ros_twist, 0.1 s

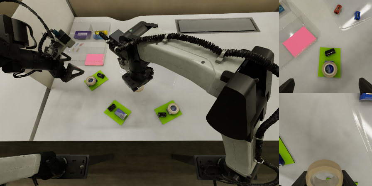R 303 11 83, 0 2 -100, 63 -77 -2, 46. L 367 265 148, 45 -45 -77, -71 -70 0, 93. Camera 59 -7 541, 42 2 -91, 0 -100 -3

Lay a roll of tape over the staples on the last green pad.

right_twist: {linear: {x: -0.067, y: 0.054, z: 0.001}, angular: {x: 0.00, y: 0.00, z: 0.00}}
right_gripper: {position: 0.035}
left_twist: {linear: {x: 0.000, y: 0.000, z: 0.000}, angular: {x: 0.00, y: 0.00, z: 0.00}}
left_gripper: {position: 0.094}
